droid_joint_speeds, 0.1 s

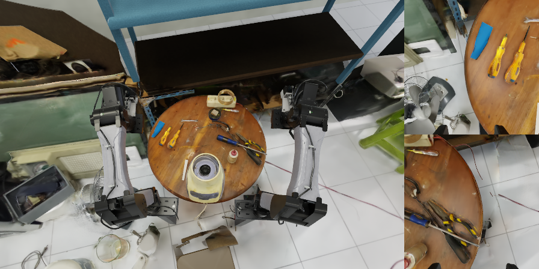R joints -11 74 88 -74 -5 -9, 289 -268 278, 49 0 -87, 0 -100 0, 51. L joints 14 71 83 -77 6 12, 261 283 260, 43 2 -90, 2 -100 -1, 37. Camera -138 6 958, 46 2 -89, 3 -100 -1

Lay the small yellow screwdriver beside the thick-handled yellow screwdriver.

[0.00, 0.00, 0.00, 0.00, 0.00, 0.00, 0.43, -0.03, -0.04, -0.01, 0.01, -0.02, -0.05, 0.58]
